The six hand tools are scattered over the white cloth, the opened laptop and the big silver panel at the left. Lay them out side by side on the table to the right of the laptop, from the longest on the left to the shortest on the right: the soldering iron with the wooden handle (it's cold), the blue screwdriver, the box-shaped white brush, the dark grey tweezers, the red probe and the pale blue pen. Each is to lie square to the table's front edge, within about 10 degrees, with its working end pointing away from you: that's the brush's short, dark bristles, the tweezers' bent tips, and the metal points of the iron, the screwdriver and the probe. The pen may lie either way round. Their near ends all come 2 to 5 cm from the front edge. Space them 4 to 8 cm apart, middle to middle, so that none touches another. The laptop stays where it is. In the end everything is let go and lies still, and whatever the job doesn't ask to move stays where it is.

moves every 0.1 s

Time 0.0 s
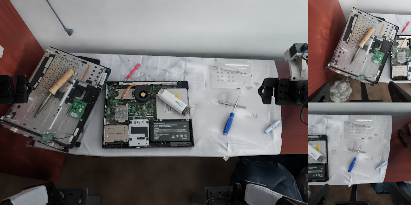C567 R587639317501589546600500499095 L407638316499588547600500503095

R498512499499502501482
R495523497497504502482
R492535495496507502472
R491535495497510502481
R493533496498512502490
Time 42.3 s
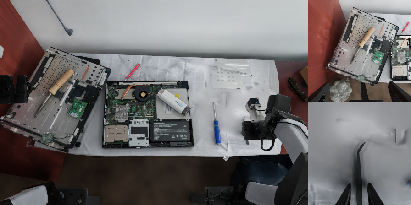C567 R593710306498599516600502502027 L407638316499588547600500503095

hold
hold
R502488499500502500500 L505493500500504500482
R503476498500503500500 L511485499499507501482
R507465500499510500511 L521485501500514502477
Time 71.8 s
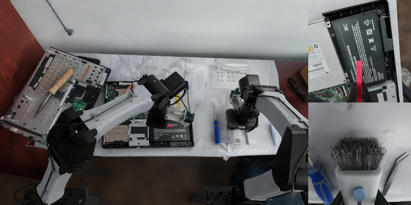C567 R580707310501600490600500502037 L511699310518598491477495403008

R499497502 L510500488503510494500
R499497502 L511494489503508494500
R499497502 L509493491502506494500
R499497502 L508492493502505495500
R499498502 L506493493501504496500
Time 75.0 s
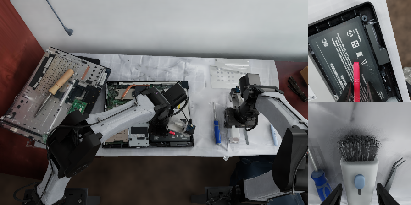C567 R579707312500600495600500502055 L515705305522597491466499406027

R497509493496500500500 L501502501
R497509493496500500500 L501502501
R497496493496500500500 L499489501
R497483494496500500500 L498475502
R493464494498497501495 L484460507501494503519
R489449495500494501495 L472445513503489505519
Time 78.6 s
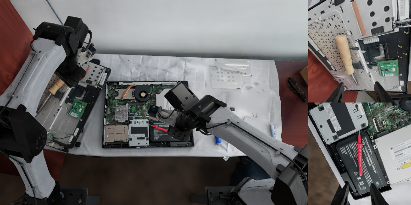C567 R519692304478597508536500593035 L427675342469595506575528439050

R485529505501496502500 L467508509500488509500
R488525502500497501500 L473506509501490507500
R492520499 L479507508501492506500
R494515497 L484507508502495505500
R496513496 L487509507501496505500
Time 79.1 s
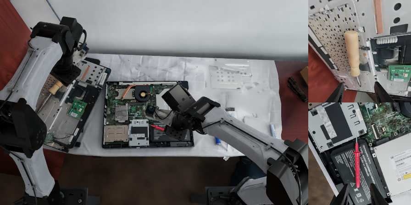C567 R517696307476596510534499594035 L422678344466594504578530445050

R497513495 L487511506501496504500
R497513494 L487513504500496504500
R498513494498498499500 L487513503499496505500
R498513494498498499500 L487513503499497505500
R498513494498498499500 L487510503499497504500
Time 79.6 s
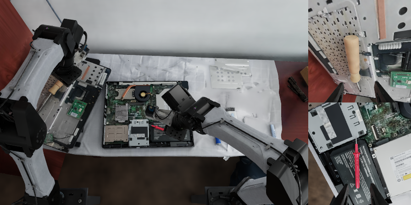C567 R517696307475596511534498594035 L421681345466594504578531446050

R498513494497498499500 L488508502499497504500
R497512494498498499500 L488505502499497504500
R498512494498499499500 L488505501499497504500
R498512494498499499500 L489505500498497504500
R498512494497499498500 L488505500498497504500
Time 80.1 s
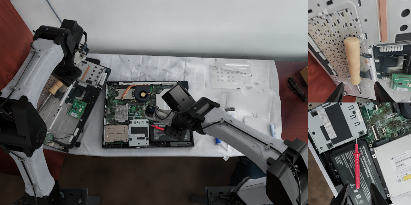C567 R517696307475596511534499594035 L421682346466594505578531446050

R498512494497499498500 L488504499498497504500
R498512494498499498500 L488504499498497504500
R498512494498499498500 L489503499498497504500
R498512495497499498500 L489503499498497504500
R499511495498499499500 L489503499498497504500
R499511495498499499500 L489503499498497504500
R499512495498499498500 L489503499498497504500
R499512495497499498500 L490503500499497504500
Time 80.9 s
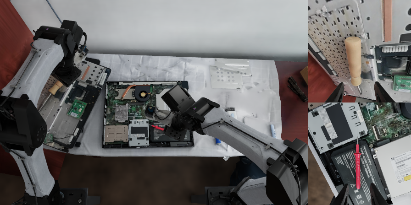C567 R516696306475596510534499594035 L420683346464593503578532447050

R499512495497499498500 L493500500500498503500
R499511495498499498500 L496498500
R499511495498499498500 L498498500
R499512495498499498500 L498498500
R499512495497499498500 L498498500
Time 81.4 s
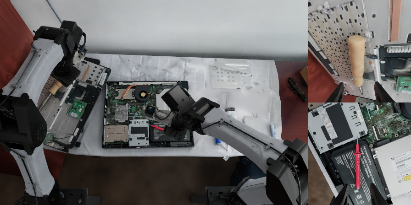C567 R516696306475596510534499594035 L419684346463593503578533447050

R499511495498499498500 L499498500
R499512495498499498500
R499512495497499498500
R499511495498499499500
R499512495498499498500
R499512495498499498500
R499512495497499498500
R499512495497499498500
R495521497498499498500
R491531498498498498500
R490535498498498499500 L497503500
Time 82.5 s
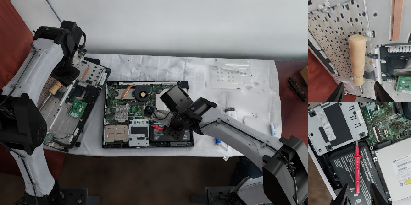C567 R515699307475596510533499594035 L418683346462593503578534448050

R492534497498499499500 L495508499
R494526498 L492514498
R493520498 L490518497
R494519497 L491515499501502500500
R496520495 L493511502503503500500
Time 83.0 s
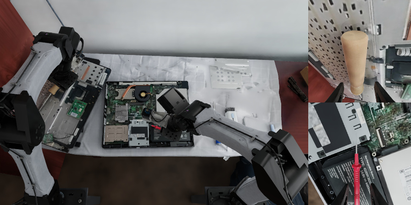C567 R514704308475596510533498595035 L415690344462592499579532448050

R497521494497499498500 L495507503504503500500
R498521494497499498500 L496505503504503500500
R498519494497499498500 L497501503504502499500
R498519494497500498500 L496502502503502500500
R498519494497500498495 L497502502502502500495
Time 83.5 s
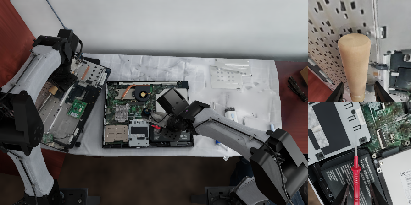C567 R513705308474596511532498595034 L414692345462592501578533447049

R499519493497500498495 L497502501502502500495
R499519494497500497494 L498502501502501500494
R500519494497500497494 L498502501501501500494
R501518494497500497494 L498502501501501500494
R501518495498500497494 L498501500501501500494
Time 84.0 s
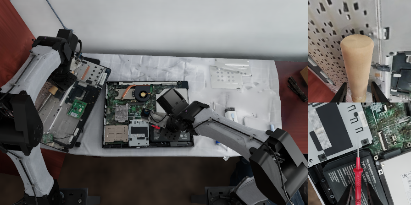C567 R512705308473596510532499595024 L414692345462592502578533448039

R502519495498500496494 L499501500501501500494
R502519495498500496494 L500501500501502499494
R502518495498500496494 L499501499501502500494
R502518495498500496494 L500501499501502500494
R503518495498500496494 L500501499500501500494
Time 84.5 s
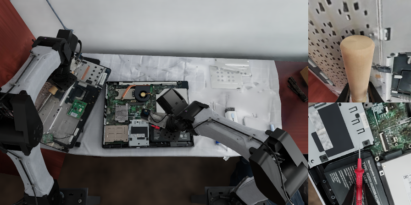C567 R512705307472596509531500595014 L413693345462592502578534448028

R503518495498500496495 L500500500501501499494
R503518495498500496495 L500500499501501499494
R503518496498501496495 L500500500501501499494
R504518496498501496500 L500500499501501499495
R504518496498501496500 L500500499501501499495
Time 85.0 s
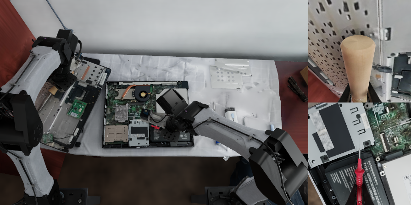C567 R512705307472596509531500595009 L413693345462592502578534448024

R504518496498501496500 L500500499501501499507
R504518496498501496500
R504506496498501496500 L500489499
R503494496498501496500 L501479499
R508486496498501496500 L512476498500506499500
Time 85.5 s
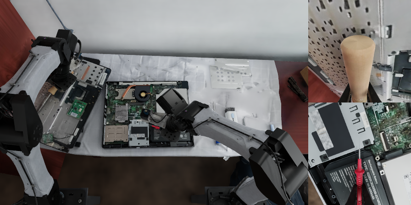C567 R513705307474596509532500595009 L413692345462592502578533447024

R511477497499502497500 L523474498501511499500
R523476499500506498500 L533478495500517498500
R534475500500509499500 L540481493500520497500
R537480501500510499500 L537485492499519497500
R543489498499511499500 L533490491499519497500
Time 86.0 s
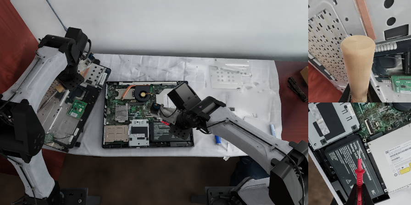C567 R521696308475596512540499592008 L423686344464593509568532434024

R545494495498511498500 L532493492498519497500
R548495495498512498500 L533493492499519497500
R533495496498508499500 L527493496500515497500
R532496496499509499500 L527493496501515497500
R535497495498510499500 L528493497501516497500
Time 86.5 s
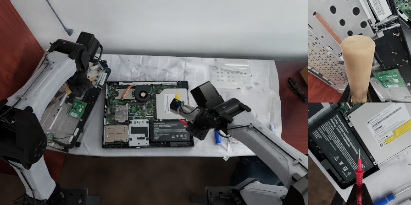C567 R537693308478596515553499585008 L432685340467594512554529421024

R544497495498513499500 L533493495500519497500
R546495496499515499500 L539492495501521497500
R545496495499516500500 L541492495501522497500
R540498494498514500500 L536493495501520497500
R540499494498515500500 L537493495500521497500
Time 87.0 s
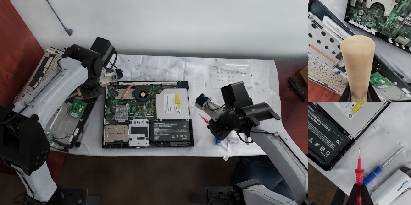C567 R555690308482596520572499570008 L445684338472594517535527410024

R540500495498516500500 L538494494500522496500
R533501494498513500500 L535494495500520496500
R534501495498514500500 L538493494501521496500
R536502495498515501500 L541493494501522496500
R531502495498514501500 L536493495501520496500
